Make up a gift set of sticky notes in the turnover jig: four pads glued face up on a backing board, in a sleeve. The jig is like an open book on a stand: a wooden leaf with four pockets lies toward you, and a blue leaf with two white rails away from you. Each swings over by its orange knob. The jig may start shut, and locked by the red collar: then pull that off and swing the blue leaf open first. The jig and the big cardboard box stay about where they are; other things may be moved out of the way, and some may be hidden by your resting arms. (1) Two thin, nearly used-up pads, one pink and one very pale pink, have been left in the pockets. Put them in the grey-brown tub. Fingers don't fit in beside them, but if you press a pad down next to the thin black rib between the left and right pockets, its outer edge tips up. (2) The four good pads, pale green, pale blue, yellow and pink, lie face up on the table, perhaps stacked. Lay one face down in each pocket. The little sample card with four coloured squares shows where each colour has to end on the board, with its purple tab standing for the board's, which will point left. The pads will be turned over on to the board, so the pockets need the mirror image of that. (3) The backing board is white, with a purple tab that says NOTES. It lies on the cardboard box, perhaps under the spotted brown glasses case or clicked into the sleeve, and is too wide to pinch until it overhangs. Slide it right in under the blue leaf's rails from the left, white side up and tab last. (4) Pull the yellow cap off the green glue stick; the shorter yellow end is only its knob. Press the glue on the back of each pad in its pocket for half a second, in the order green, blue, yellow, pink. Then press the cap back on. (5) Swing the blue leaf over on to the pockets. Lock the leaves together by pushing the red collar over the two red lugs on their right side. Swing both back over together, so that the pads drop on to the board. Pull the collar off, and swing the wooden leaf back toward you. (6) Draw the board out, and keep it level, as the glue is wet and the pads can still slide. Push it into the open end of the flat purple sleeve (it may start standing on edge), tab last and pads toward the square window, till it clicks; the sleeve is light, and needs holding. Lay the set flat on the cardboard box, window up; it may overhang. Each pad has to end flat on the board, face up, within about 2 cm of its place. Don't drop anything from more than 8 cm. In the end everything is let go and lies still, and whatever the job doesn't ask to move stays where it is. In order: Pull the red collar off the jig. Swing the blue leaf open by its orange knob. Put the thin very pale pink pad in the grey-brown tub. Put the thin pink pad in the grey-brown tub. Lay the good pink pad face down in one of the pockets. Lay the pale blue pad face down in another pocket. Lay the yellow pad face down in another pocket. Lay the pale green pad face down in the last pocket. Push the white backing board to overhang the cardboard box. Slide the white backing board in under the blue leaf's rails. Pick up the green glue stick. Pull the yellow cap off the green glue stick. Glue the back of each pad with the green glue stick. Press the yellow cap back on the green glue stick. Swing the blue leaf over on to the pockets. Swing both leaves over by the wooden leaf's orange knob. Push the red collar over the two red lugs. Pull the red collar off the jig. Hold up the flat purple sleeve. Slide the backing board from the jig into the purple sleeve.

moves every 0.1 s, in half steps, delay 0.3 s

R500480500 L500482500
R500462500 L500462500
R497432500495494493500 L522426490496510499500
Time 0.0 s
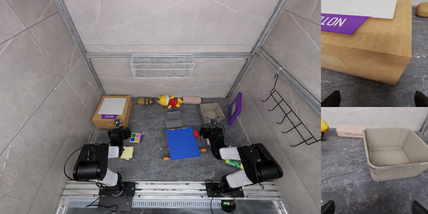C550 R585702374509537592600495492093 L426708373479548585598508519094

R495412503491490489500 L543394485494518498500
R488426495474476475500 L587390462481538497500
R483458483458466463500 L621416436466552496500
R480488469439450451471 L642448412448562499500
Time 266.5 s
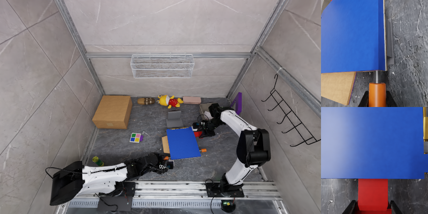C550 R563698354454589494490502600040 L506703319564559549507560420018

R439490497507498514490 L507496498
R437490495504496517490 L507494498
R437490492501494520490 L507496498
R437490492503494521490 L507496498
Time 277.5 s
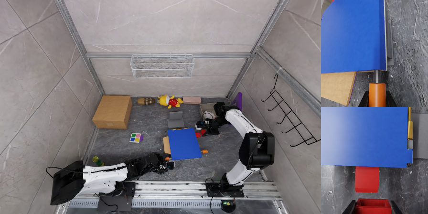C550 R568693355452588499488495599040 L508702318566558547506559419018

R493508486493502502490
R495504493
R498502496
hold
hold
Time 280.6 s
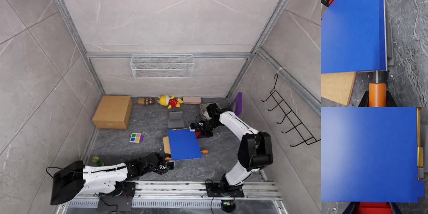C550 R558695352451587496490499599040 L508702318566558547506559419018

R499496499
R499496499
R499496499
R499498499
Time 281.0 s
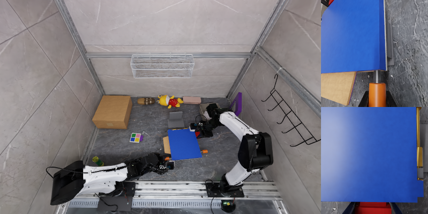C550 R558695352452587496490499600040 L508702318566558547506559419018

R499496499
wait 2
R499498499499498501514
R499498499499498501512
R499498499499498501511
R498498506
R500502506
R503506505
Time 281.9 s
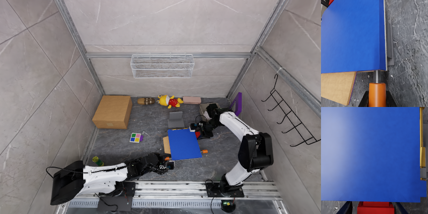C550 R558695351452588495490500599051 L508702318566558547506559419018

R507512507
R513520506
R515522508
R513522506
R512520505
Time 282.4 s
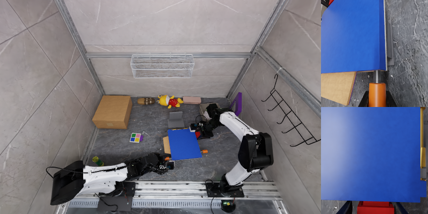C550 R559695351452588495489499599051 L508702318566558547506559419018

R512520505
R512520505497504497460
R512520505497504497460
R513522498493504496460
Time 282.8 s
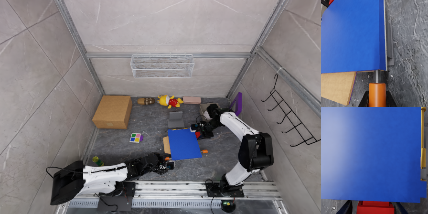C550 R559695351451587496487498599051 L508702318566558547506559419018

R511520499493504496460
R510520498494504495460
R507520498495502493490
R501520499495502493490
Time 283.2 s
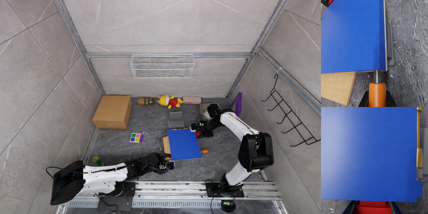C550 R559695352449586497487496599041 L508702318566558547506559419018

R497520497495502493490
R497520497495502493490
R496520499495502493490
R496520499497500492490
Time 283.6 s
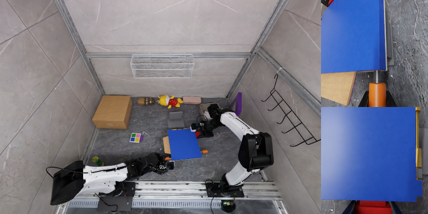C550 R559695352448586497488497599041 L508702318566558547506559419018

R497520497498500493490
R501520499498500493490
R504520498498500493490
R504520498498500493520
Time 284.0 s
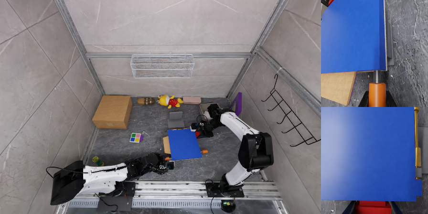C550 R559695352448586497489497599041 L508702318566558547506559419018

R504520498498500493520
R504520498498500493518
R502502507
R519488512505500497500
R539484510
R579478514497500500500 L499494499
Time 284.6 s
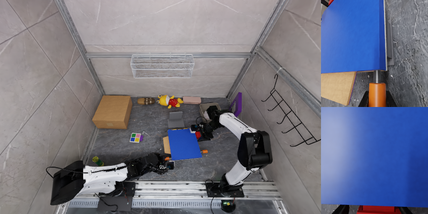C550 R559699351450587494489501599059 L508702318566558547506559419018

R614476513490498499500 L499488499497500500490
R623474524484496500500 L499474499
R615476521480492501500 L500460497494500500490
R586470542485490508500 L500452497493500499490
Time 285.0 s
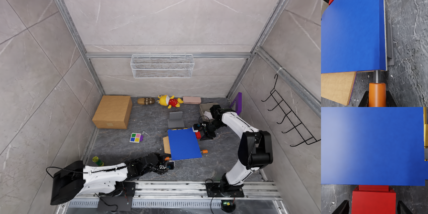C550 R567698353451587495491500600059 L508702318566558547506559419018

R570468557488490513500 L500448500492500501490
R542464582503494527500 L499442504490500499490
R522462599514498539500 L499436507489500501490
R502464576517500541505 L499426510490500499490
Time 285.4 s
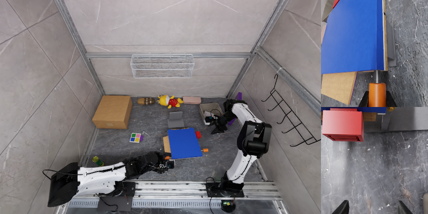C550 R585696364451587492493505600059 L508697318566558547506558419018

R490466553517500539505 L500420516490500499490
R485470516506500529500 L499416523491500498490
R486472504503500521500 L500416527493500496490
R490478496500500516500 L501420533493500496490
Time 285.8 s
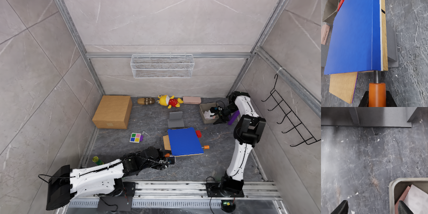C550 R592694381442581499492496600062 L507689319566562543505553415018

R494482492498502511500 L499424537491500495490
R495484493499502510500 L498426541491500495490
R497486495498502509500 L500428545491500495490
R498488496499502507500 L500430551493500496490
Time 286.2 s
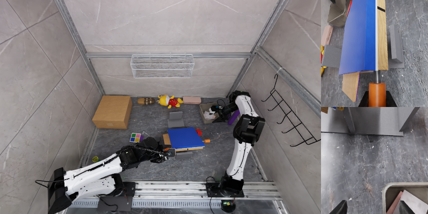C550 R590693383436577501491492599063 L507678323566564540506549413018

R500490497 L499432555493500496490
R500496497 L499438558493500496490
L501442559493500496490
L500448564491500495490
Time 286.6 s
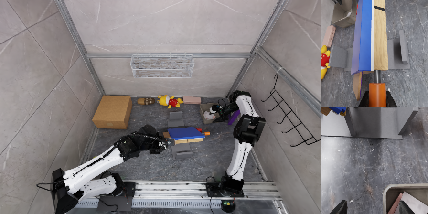C550 R590691383434575501492492599063 L506668329566566536506544410018

L498450568490500496490
L497456575488502495490
L498458581488502495490
L497466588486502495490
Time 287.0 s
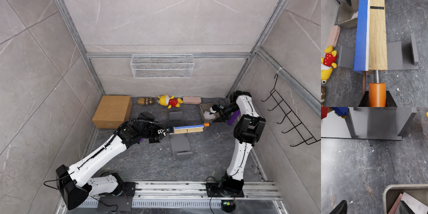C550 R590691383433574501493492599063 L506660339566567534506540409018

L496472595486500495490
L495484605483500495490
L494492609481500494490
L494506612481502494490
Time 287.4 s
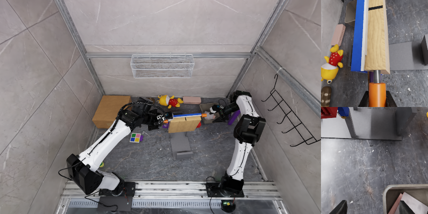C550 R590691383433574501493492599063 L505655354566569531507535407018

L494516609480502493490
L494530604480502493490
L493538598480500493490
L494550591481500491490
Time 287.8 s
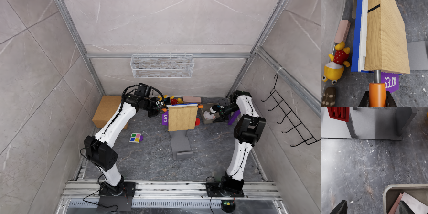C550 R590691383433574501493492599063 L504655373566571526507528404018

L494558585481500491490
L495570578480500490490
L496578574480500490490
L498586562480500490490
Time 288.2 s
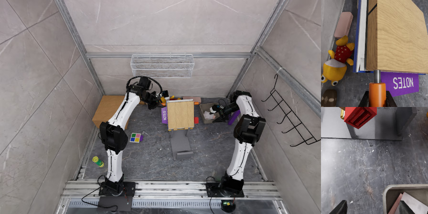C550 R590691383433574501493492599063 L502664390566573519507519402018

L498590554481500491490
R493498499 L500576540484500491490
R484496500 L500564527487500491490
R464492498 L501550517490498491490
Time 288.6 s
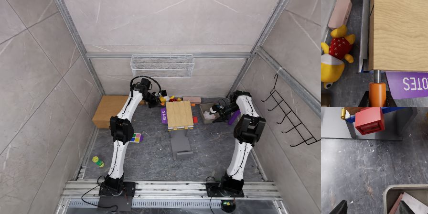C550 R590691383433574501493492599063 L501679402566574512507510401018

R448486502503500500500 L502540513491498492490
R429478504507500501500 L502536510491498492490
R421472510511500499500 L503534508491498492490
R424472513511502502500 L503532508491498492490
